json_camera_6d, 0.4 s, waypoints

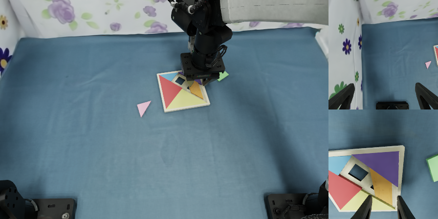R 93 -78 572, -1 47 88, 99 -9 7, 38. L -331 -161 283, -3 2 100, 100 1 3, 94. Camera 497, 3 -47 -88
{"right": {"position": [0.093, -0.078, 0.572], "rotation": [-0.112, -0.879, 0.463, 0.994, -0.093, 0.065], "gripper": 0.038}, "left": {"position": [-0.331, -0.161, 0.283], "rotation": [0.013, -1.000, 0.018, 1.000, 0.014, 0.026], "gripper": 0.094}}

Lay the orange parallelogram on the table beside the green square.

{"right": {"position": [0.086, -0.085, 0.564], "rotation": [-0.165, -0.893, 0.418, 0.985, -0.125, 0.121], "gripper": 0.038}, "left": {"position": [-0.331, -0.161, 0.283], "rotation": [0.014, -1.000, 0.018, 1.000, 0.015, 0.026], "gripper": 0.094}}
